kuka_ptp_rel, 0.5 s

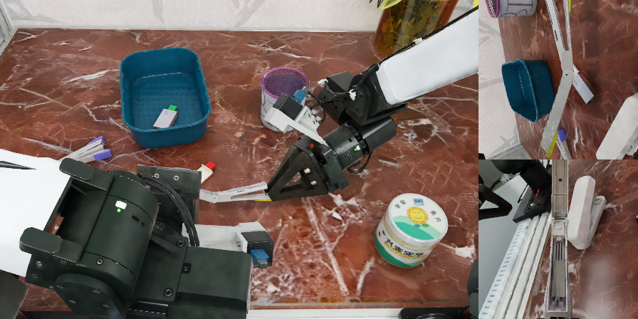R joints 25 107 53 -40 -71 -57, 183 -43 93, -43 85 -32, 79 19 -58, 17. L joints -98 76 49 -61 -54 1, 106 83 156, 80 -13 -59, -58 7 -81, 93. Camera -164 24 571, 65 -2 -76, -1 -100 2

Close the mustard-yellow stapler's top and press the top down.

R: PTP_REL {A1 -0.01, A2 0.42, A3 0.28, A4 -0.54, A5 -0.24, A6 -0.15}
R: GRIP(0.0)
L: PTP_REL {A1 -0.16, A2 -0.18, A3 -0.61, A4 0.20, A5 0.00, A6 -0.29}
